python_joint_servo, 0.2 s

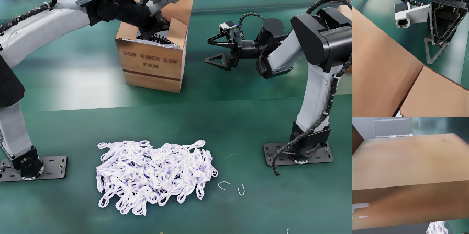R joints 14 114 37 76 -75 90, 307 -155 133, 2 100 -1, -3 -1 -100, 86. L joints -48 111 106 -39 17 16, 318 -32 237, 23 -70 -67, -95 -31 0, 0. Camera -235 -30 809, 43 -1 -90, -6 -100 -2
right.servo_j([0.246, 1.990, 0.641, 1.323, -1.307, 1.574])
right.gripper.move(0.086)
left.servo_j([-0.843, 1.944, 1.853, -0.682, 0.296, 0.283])
left.gripper.move(0.000)

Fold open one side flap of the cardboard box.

right.servo_j([0.253, 1.996, 0.644, 1.336, -1.273, 1.576])
left.servo_j([-0.862, 1.982, 1.951, -0.759, 0.292, 0.272])
